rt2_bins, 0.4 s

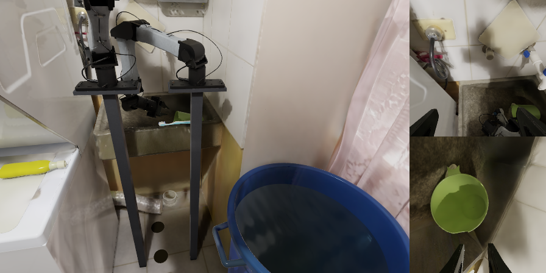R 276 -38 13, 45 -72 -53, 47 -31 83, 29. L 276 197 480, 85 -1 -53, 0 -100 2, 92. Camera -805 -38 550, 83 -16 -54, -17 -99 4

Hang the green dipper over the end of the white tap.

0 132 116 118 123 98 117 171 128 128 128 128 128 128 0
